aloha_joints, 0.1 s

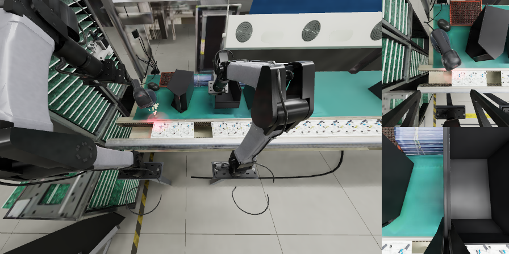R joints 11 98 74 -37 6 9, 417 -165 115, 49 0 -87, 0 -100 0, 4. L joints 12 76 98 -84 7 10, 274 270 300, 47 -1 -88, 0 -100 1, 92. Camera -99 -27 565, 52 1 -85, 0 -100 -2
[0.215, 1.322, 1.709, -1.466, 0.126, 0.177, 1.00, 0.186, 1.708, 1.292, -0.645, 0.106, 0.155, 0.04]

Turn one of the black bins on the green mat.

[0.215, 1.322, 1.709, -1.466, 0.126, 0.177, 1.00, 0.186, 1.715, 1.229, -0.568, 0.100, 0.155, 0.00]
